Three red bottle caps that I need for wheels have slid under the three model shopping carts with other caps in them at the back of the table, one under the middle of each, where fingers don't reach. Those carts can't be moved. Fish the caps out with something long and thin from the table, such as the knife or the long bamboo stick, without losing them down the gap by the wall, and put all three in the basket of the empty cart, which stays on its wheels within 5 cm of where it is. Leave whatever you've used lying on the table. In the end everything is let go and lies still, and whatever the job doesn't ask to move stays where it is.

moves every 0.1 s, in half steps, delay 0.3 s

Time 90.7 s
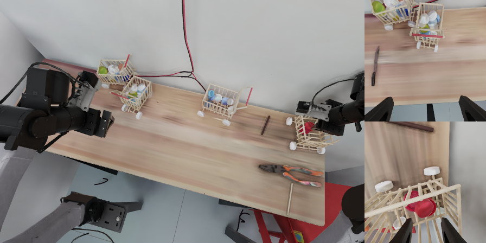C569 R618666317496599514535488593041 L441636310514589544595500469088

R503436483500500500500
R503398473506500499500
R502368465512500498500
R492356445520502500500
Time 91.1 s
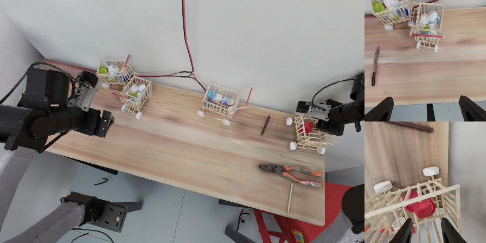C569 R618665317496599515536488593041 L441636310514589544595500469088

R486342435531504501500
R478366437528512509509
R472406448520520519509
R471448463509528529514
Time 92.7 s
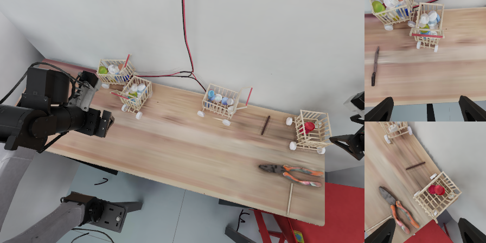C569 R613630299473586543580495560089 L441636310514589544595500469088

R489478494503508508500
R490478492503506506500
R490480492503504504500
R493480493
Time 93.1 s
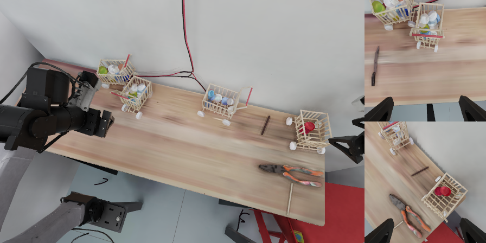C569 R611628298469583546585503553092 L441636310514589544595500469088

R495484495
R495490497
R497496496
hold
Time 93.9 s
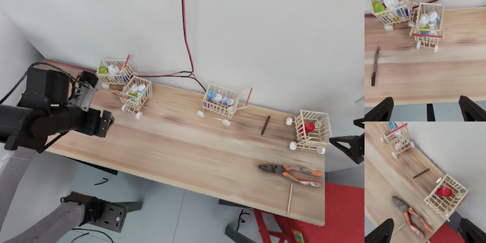C569 R610626297468582548586504551092 L441636310514589544595500469088

R502496502
R502496502
R502496502
R502496502
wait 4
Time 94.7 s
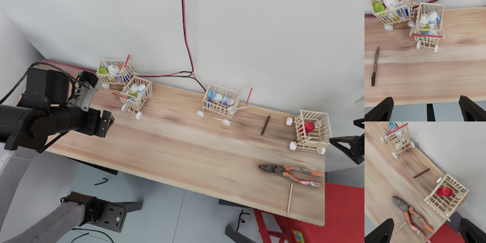C569 R610625297468582548586504551092 L441636310514589544595500469088

hold
hold
hold
hold
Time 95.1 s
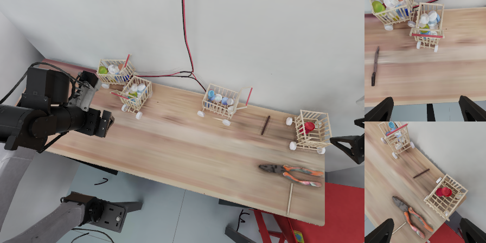C569 R610625297468582548586503551092 L441636310514589544595500469088

done
